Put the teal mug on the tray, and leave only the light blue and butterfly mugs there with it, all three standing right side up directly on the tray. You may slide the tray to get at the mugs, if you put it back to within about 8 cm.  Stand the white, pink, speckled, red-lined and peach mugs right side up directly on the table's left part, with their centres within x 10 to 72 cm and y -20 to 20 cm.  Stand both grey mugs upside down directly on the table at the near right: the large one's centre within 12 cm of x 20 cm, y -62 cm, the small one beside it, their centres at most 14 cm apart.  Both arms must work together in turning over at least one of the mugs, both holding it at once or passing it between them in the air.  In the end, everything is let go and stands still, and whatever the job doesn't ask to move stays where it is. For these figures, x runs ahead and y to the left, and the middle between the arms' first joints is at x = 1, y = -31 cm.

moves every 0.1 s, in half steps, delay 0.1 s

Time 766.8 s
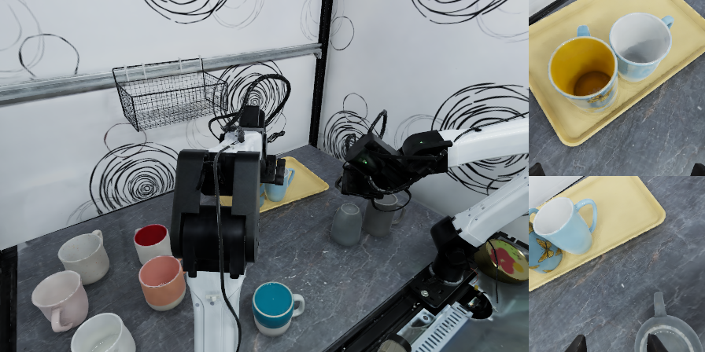C533 R550611413465562571592535515041 L497610418510573567599500486094

R340432472454410593500 L516514339495512505500
R342416471454414603500 L510528326486510508500
R347400470455418611500 L505540313478510512500
R355398474460422610500 L502544311477504508500
R362398478466426608500 L500552308474500505500
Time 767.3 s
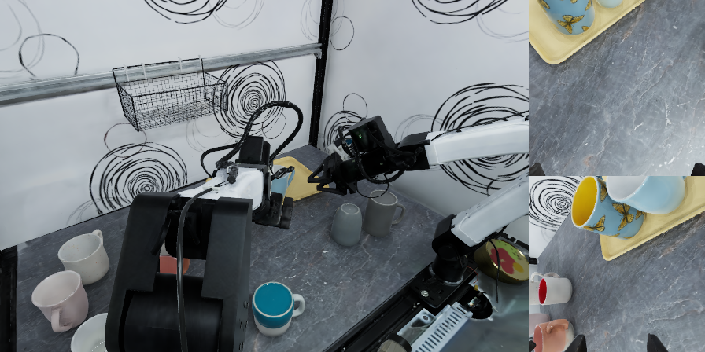C533 R531612417423555532561577516041 L499615383511579561598502479094

R373408481479434594500 L503554313474500503500
R386412484489444584500 L502556316476502502500
R415422483498456565500 L504552334478504504500
R438428483504466548500 L502552349479504506500
R463422487514476538500 L501538392483504505500
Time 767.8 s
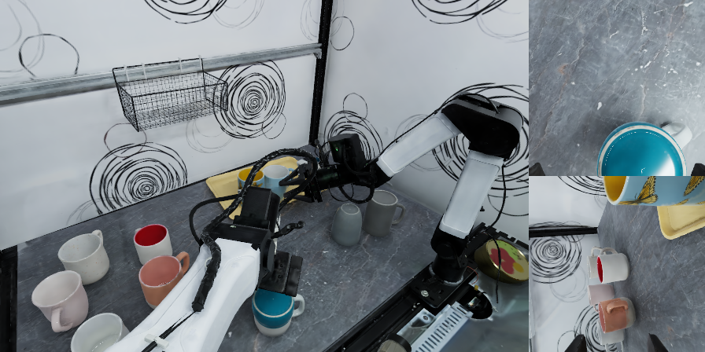C533 R512618418405531504531595501041 L501623349513583554597502474094

R479426491520484530500 L498532422486502504500
R487432491519486526500 L502518460490502501500
R487438489519486524500 L508508483494506500500
R487438489518486522500 L506506490494504500500
R488440487518486522500 L504506491494504500500
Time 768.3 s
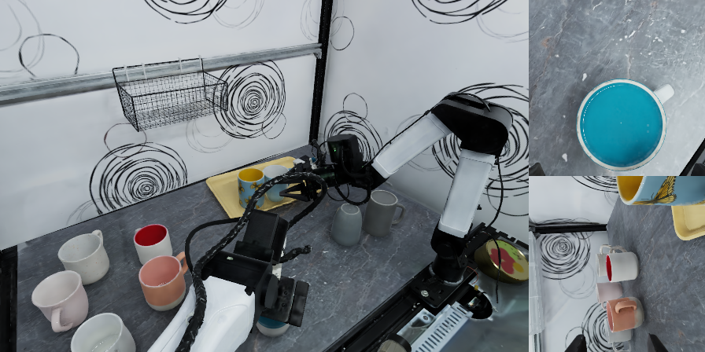C533 R510617419404527503527596502041 L503624340514584553596502471094

R488440487518486522500 L504504493495504497500
R489440488518486522500 L504504491494504500500
R489442488516486521500 L504504491496504499500
R489450490515488519500 L504504491496504499500
R492458494512492515500 L502504493
